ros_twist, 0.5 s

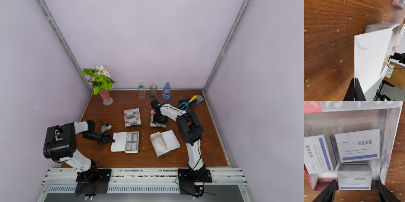R 353 -111 40, 10 -2 -99, -15 -99 0, 64. L 206 231 48, -1 -77 -64, 1 -64 77, 1. Camera -120 -47 889, 64 0 -77, 0 -100 0

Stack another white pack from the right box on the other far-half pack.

right_twist: {linear: {x: 0.001, y: 0.000, z: 0.001}, angular: {x: 0.00, y: 0.00, z: 0.00}}
right_gripper: {position: 0.064}
left_twist: {linear: {x: 0.000, y: 0.000, z: 0.000}, angular: {x: 0.00, y: 0.00, z: 0.00}}
left_gripper: {position: 0.000}
